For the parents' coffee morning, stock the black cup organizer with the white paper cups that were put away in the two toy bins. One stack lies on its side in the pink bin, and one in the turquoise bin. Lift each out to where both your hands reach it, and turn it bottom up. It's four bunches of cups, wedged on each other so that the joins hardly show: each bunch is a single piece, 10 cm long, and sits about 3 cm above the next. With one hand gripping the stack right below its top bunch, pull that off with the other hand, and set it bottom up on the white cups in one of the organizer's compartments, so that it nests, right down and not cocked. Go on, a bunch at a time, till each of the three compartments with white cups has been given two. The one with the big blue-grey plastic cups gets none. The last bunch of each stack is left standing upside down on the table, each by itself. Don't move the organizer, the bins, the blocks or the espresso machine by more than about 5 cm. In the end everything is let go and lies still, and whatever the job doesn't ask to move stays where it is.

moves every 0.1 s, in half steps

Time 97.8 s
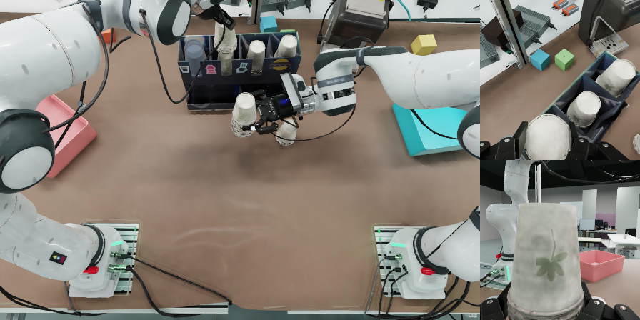C572 R500698346404500472472501596074e623612304 L493672414537584540573500432051e406598289

hold
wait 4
L500516500
L498530500
L498546500
L500556502
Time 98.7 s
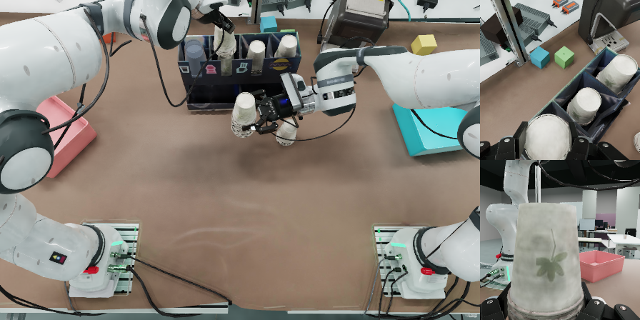C572 R500698346404500472472501596074e623612304 L492676413537584540573500432051e406598289

L502544504
L504528506
L506514510
L508506510
L508504510
L508504510
L508504510
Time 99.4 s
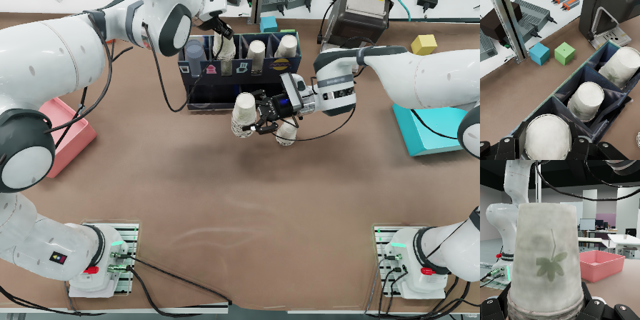C572 R500698346404500472472500596074e623612304 L491679412537584540573500432051e406598289

L508504510
L506502510
L506500508
L504498506
L502498502
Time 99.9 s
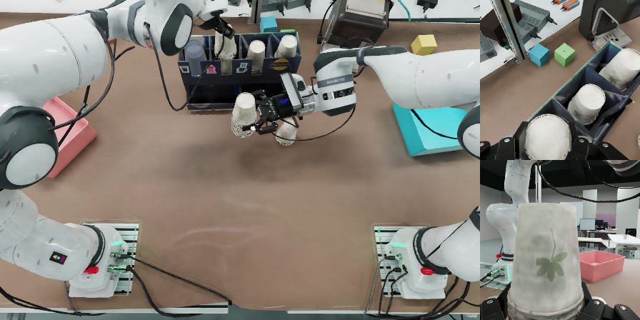C572 R500698346404500472472500596074e623612304 L492680414538583540573500432051e406599290

hold
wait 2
L498516498
L498532498
L498552498
L498566498
